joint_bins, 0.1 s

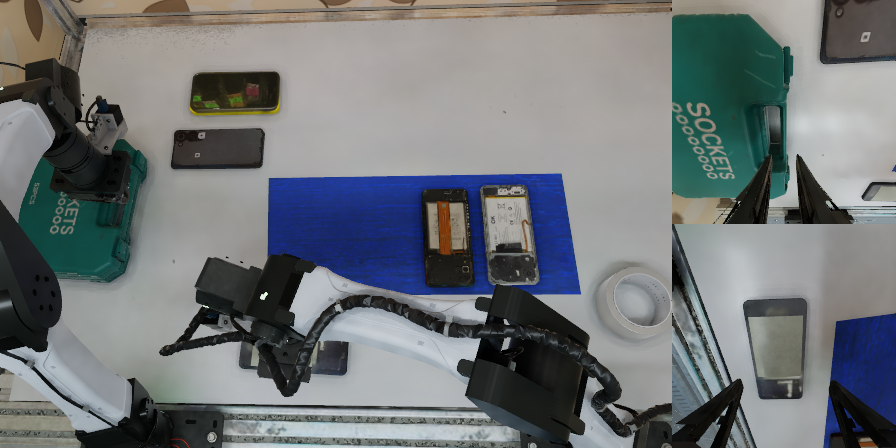R joints 71 125 101 -61 -1 -14, 141 109 60, 2 9 -100, 100 -8 1, 92. L joints 13 110 84 -65 0 16, 346 393 83, 0 0 -100, -4 -100 0, 27. Camera -1 -5 847, 36 7 -93, 2 -100 -6

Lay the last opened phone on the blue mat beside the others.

128 129 127 129 128 128 251 128 128 128 128 128 128 69
